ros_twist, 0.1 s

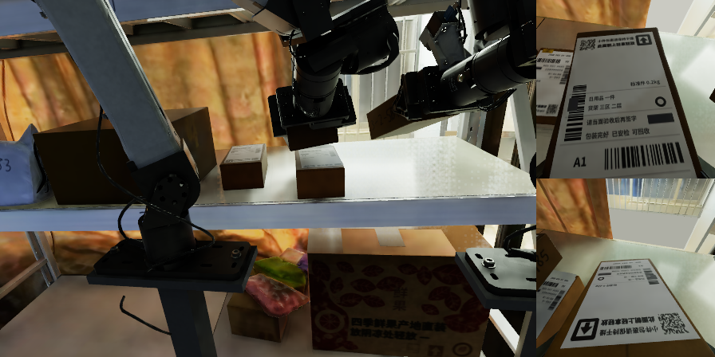R 255 -128 148, 87 32 -38, 34 -94 -1, 82. L 228 61 124, 78 14 -60, 22 -97 6, 82. Camera -312 21 236, 91 20 -35, 18 -98 -9

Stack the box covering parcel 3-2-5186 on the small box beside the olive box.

right_twist: {linear: {x: 0.000, y: 0.000, z: 0.000}, angular: {x: 0.00, y: 0.00, z: 0.00}}
right_gripper: {position: 0.041}
left_twist: {linear: {x: 0.030, y: 0.162, z: -0.007}, angular: {x: 0.10, y: -0.02, z: -0.18}}
left_gripper: {position: 0.042}
